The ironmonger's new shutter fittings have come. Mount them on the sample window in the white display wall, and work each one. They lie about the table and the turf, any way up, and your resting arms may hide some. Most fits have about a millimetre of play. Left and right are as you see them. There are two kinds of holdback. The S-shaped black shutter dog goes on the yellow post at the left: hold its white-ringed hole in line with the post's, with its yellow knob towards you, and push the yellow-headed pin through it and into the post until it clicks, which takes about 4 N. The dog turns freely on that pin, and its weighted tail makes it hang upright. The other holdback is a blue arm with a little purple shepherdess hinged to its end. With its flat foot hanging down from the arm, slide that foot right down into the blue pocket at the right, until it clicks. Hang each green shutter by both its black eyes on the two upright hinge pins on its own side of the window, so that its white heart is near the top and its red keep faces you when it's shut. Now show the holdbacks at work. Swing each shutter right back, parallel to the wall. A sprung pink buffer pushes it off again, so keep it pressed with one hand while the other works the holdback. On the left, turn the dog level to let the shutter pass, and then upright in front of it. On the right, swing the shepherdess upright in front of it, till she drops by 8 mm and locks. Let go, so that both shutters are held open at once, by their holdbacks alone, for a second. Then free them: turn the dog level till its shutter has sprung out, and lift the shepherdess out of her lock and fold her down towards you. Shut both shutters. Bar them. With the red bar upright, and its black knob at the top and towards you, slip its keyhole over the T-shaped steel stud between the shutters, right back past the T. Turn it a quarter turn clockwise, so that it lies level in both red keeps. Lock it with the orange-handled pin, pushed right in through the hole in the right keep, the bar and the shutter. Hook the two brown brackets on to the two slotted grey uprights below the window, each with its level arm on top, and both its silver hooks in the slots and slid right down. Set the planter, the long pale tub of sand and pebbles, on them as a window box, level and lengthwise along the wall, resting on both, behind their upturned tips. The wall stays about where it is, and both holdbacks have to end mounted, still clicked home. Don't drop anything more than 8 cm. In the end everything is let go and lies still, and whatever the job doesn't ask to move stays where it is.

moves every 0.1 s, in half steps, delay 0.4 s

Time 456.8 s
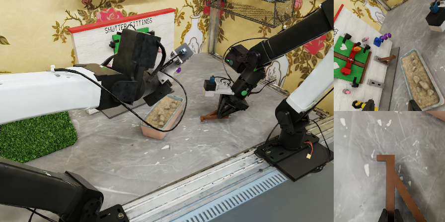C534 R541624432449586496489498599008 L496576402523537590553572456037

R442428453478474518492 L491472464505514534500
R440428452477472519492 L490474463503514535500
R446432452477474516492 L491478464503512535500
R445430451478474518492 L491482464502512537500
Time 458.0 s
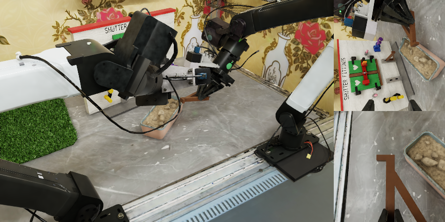C534 R522598415444573460454513588009 L499571386525547585500588452037

R464446465483480514492 L482490501505506517500
R470452468484482512492 L483488502504502510500
R474456473483484511492 L486486500
R471456472484484512492 L489486500
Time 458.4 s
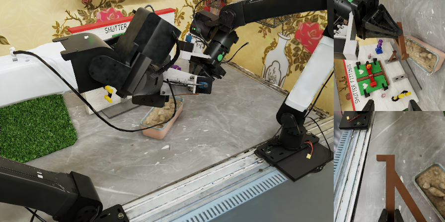C534 R515590410445567450444515581009 L499570384525548584487588454037

R474460475486484511492 L489486500
R478464480488486511492 L489486500
R479466481490488510492 L489486500
R481468483490490510492 L489486500
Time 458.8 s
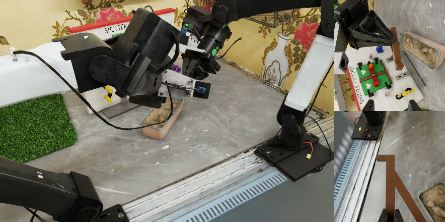C534 R511585406447562442437517576009 L498570384523548584480587455037

R481468483488490508492 L492488497
R481470485488490508492 L496492498
R482474487488490508492
R486478488491492508492
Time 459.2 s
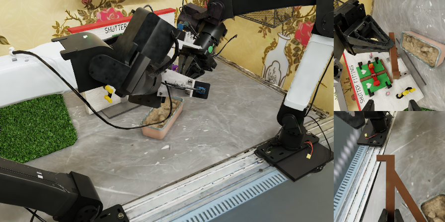C534 R508582404448559438433517572009 L498570384523548585480587456037

R489480491493494507492
R490480493493494507492
R490480493493496507492
R490482493493496507492
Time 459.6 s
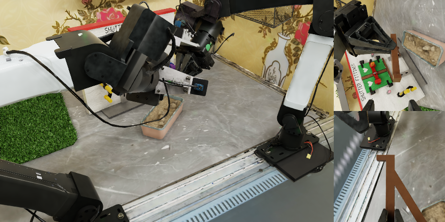C534 R507580403449557436431518570009 L497568384523547585481588456037

R489482494493496507492
R489482494493496507492
R489482494493496507492
R490482496494496506492
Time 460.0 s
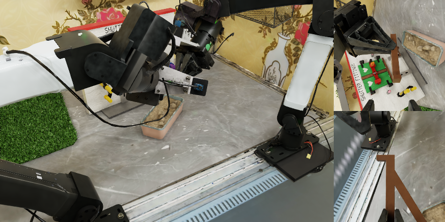C534 R507580402449557435431518570009 L497568384523547585481588456037

R490484496494496506492
R492486494494496506492
R494490494496496504492
R493490496496496504492
R493490496496496504492
R494490497496496504492
R494490497496498504492
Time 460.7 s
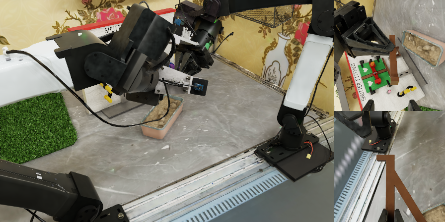C534 R506579402449556434430518569009 L497568384523547585481588456037

R494490497496498504492
R494490497
R494490497
R494490497
R494490497
R494492497
R494494500
R494496500
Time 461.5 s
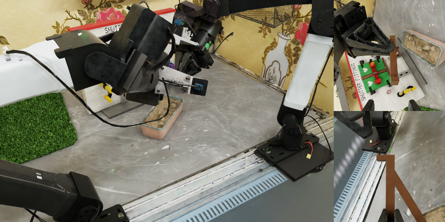C534 R506579402449555434430518569009 L497568384523547585481588456037

R496496501
R496498501
R496498501
hold
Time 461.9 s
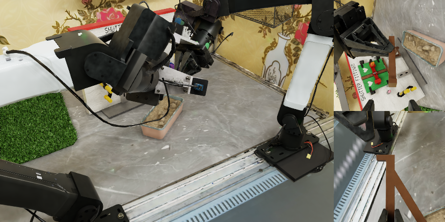C534 R506578401449554433429518568009 L497568384523548585481588456037

hold
hold
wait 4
L505512520
L512522538
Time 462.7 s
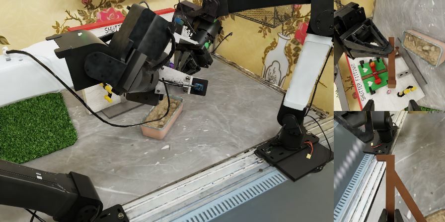C534 R505578402449553433429518568009 L497568384523548585481588456037

L513520537
L522530537501506501500
L523530533501508501500
L519526534503506500500
L519520532503506500500
L519518526503506497500
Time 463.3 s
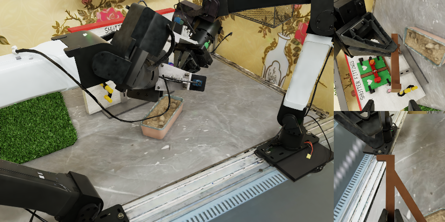C534 R505578402449553433429518568009 L496570389521548585482588455037

L516518523501506499500
L512516513
L511516512
L511518512
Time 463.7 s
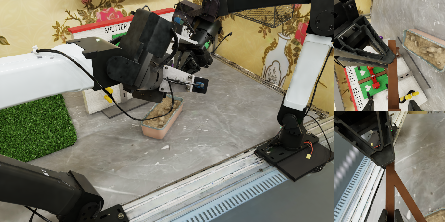C534 R505578402449553433429518568009 L498573394521548585481587455037

L510522516
L510524516
L508520512
L506516506
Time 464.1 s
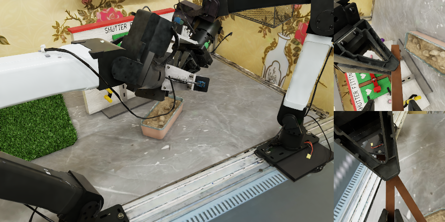C534 R505578402449553433429518568009 L499574396522548585481588456037

L506512503
L504514502
L503514500
L503514500
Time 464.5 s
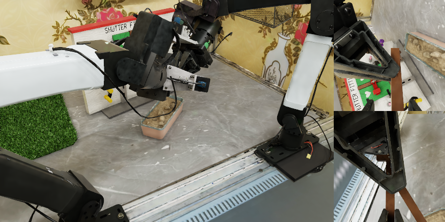C534 R505578402449553433429518568009 L500575399522548585481587456037

L503516500
L503516500
L503516500
L503516500
L503516500
L503512500
L501506501
hold
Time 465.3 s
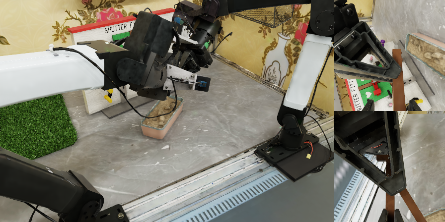C534 R505578402449553433429518568009 L500575399523548585481588456037

hold
hold
hold
L500502500500500500463
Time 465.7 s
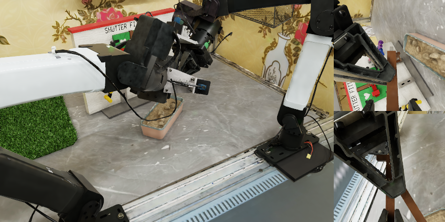C534 R505578402449553433429518568009 L501577399523548585480587456037

L500500500500500500463
L500500500500500500485
L500498500501500499491
L500498500501500499491
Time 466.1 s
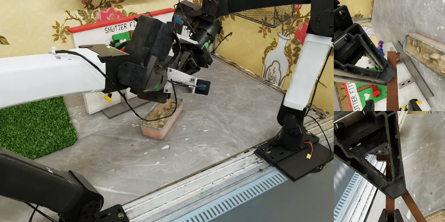C534 R505578402449553433429518568009 L501577399523548585480587456026

L500498500501500499491
R501500499500500500514
R501500499500500500511
R500500500500500500509
L500496500
L500494500
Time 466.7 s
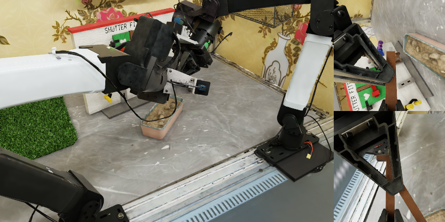C534 R505578402449553433429518568009 L500577399523548585480587456010

L500494500
R514486520 L500496500
R527474537 L500496500
R538464549 L500496500
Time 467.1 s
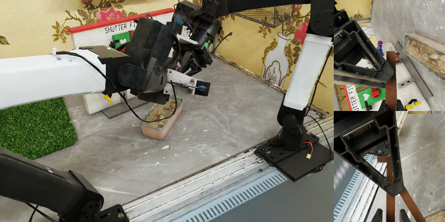C534 R505578401449553433429518568020 L501577399523548585480587456010

R550466552497502494500 L499496499
R545488556496510496500 L500498503503490492491
R538508563496520498500 L501498507503482483491
R527520560496522501500 L501500507505480479491
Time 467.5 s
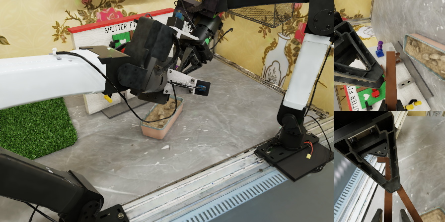C534 R506575405448553433428515568020 L501577399523548585480588456010

R521528566496526504500 L498500513505474473491
R518526571500530508500 L495502515505470470491
R515522568501528510500 L494502517506470472491
R512520571503530511500 L494502517508470470491
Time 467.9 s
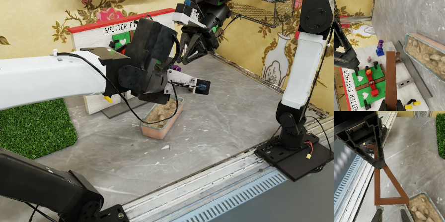C534 R510571416442553438434513574020 L501577399522546586484588456010

R510518574501532513500 L492500518506468469491
R511518572500532511500 L492498518506470469491
R511520578501534510500 L492498521508468468491
R509520582501534510500 L491502520508468468491
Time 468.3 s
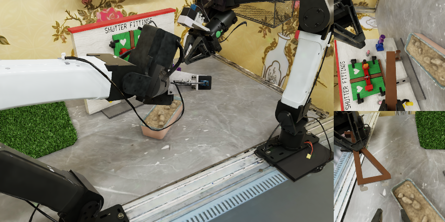C534 R513576428432550447444511582019 L500579401518543589499590457010

R511520578501534510500 L492504518508470470491
R512518582503536511500 L490504518508468470491
R511516587504538513500 L487504521508466468491
R509510579504534513500 L487502521509468469491
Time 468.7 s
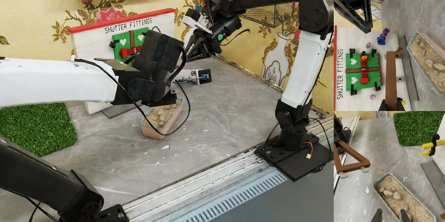C534 R514580442421547461460507591019 L499580405510538592519590460010

R511500584507536516500 L484506521508466468491
R512494591508538520500 L482508522509464466491
R512494574507532519500 L487506518508470470491
R509488550507522513500 L484506521509466469491
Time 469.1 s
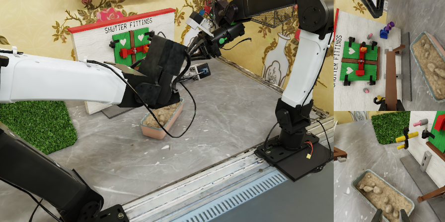C534 R515584452414544474474506596019 L499581407504536593533588465010

R504484524505512509500 L480508525511462465491
R504490510503508506500 L475512532512456461491
R507494504500506503500 L472510535512454458491
R507498502 L474504536515454455491
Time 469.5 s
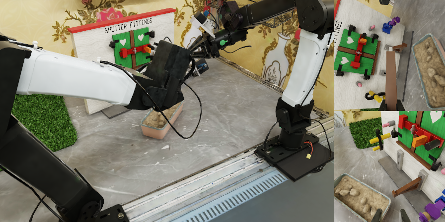C534 R517585465408537490490502599019 L498584410496534594550582473011

R508500500 L475498538517454454491
R508500500 L478496540518454452491
R508500500 L475500540517452454491
R508500500 L474506539515452455491
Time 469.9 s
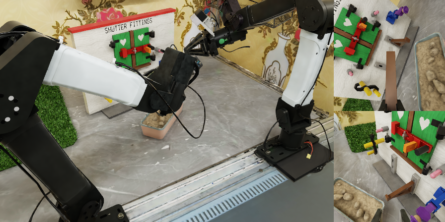C534 R516584466407535491491501600019 L496589414486534593564575483011

R508500500 L472510538514454456491
R508500500 L468518536511454459491
R508500500 L467524535511454462491
R508500500 L467526535509454463491
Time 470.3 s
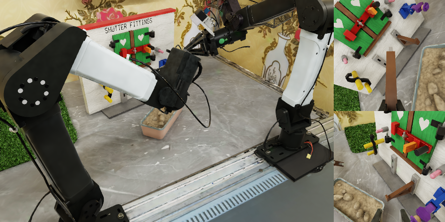C534 R516584466407535491491501600019 L493591420475533591580560500011

R507500502 L465528533509454463491
R506500503 L464530535509454463491
R504502502 L464532535508454465491
R504502502 L464536535506454466491
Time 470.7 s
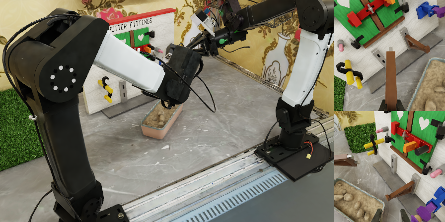C534 R516584466407535492492501600019 L490594427464536586589541520011

R503502500 L464538532506456466491
R504502502 L461546534505458468491
R504502502 L461550534504460469491
R501502501 L473544523501472477491
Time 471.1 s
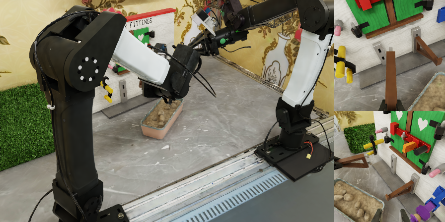C534 R517583466406534492492501600019 L486598434455541580590521539011

R501502501 L477542516499482487491
L481540509497490494491
L483540514496492498491
L487534510496494501491
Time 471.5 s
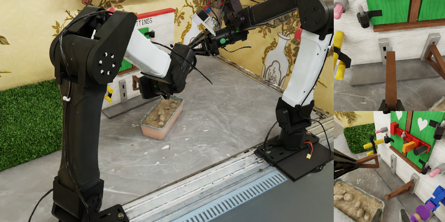C534 R517583466406534493492501600019 L481604442448546572582503557011

L488530508497496503491
L491522508
L488524508
L487530504494496506491
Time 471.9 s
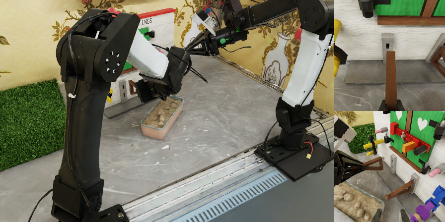C534 R517583466406534493493501600019 L478610444447549569579498562011

L486534502493498507491
L487534501491498508491
L487530501491498508491
L489526497491498508491
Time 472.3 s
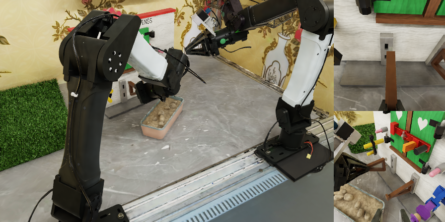C534 R517583466406534493493501600019 L477610446447548570578495562011

L490522496491500508491
L492518494491500508491
L492518494491498508491
L492520491491498508491
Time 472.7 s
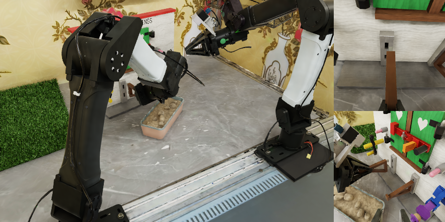C534 R517583466406534493493501600019 L476613447447549570578495563011

L492520491491498508491
L492520491491498508491
L492520491491498508491
L492518491491498508491
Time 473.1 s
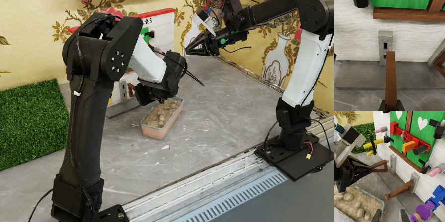C534 R517583466406535493493501600019 L476613448448549570578495562011

L492516491491498508491
L492510491494498508491
L492506494496498507491
L492506494496498507491
L492504494496498507491
L492504494496498507491
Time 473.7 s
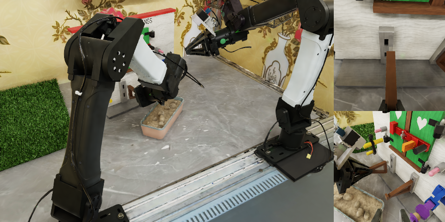C534 R517584466406535493493501600019 L476615447447549569578496562011

L493506493496498507491
L492506494496498507491
L492504494496498507491
L492504494496498507491
L493504493497498506491
L492504494497498506491
L489508497496496507491
L486510502494496508491
L483512505493496510491
L483508508494496511491
L488498508497496508491
L493492507498496507491
L494490503500496506491
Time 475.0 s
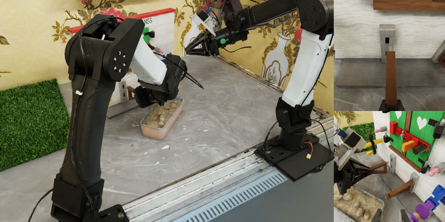C534 R517584466406535493493501600019 L476616447447550568578498562011

L493490501500496506491
L494492500498496507491
L494492500498496507491
L493492501500496506491
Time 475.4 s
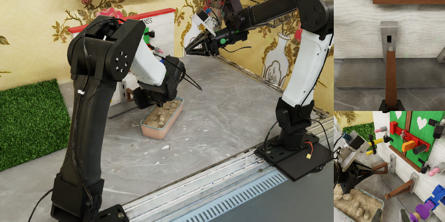C534 R517584466406535493493501600019 L475618448446550567578500563011

L493492501500496506491
L493492501500496506491
L493492501500496506491
L493492501500496506491
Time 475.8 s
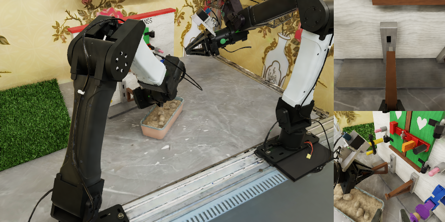C534 R517584466406535493493501600019 L475618448446550567578500563011

L493492501500496506491
L494494500500496506491
L494496500
L496498498
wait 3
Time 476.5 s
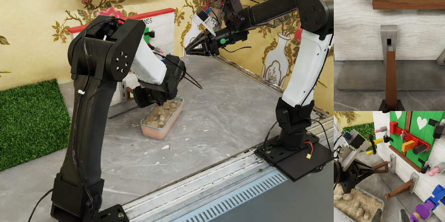C534 R517584466406535493493501600019 L474617449444549567577501563011

hold
hold
hold
hold
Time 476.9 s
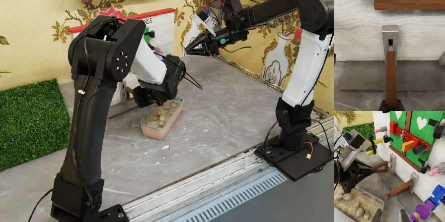C534 R517584466406535493493501600019 L474617448444549566577502564011

L497500506
L493500510
L491500514
L494500511
L500498508
L504498504
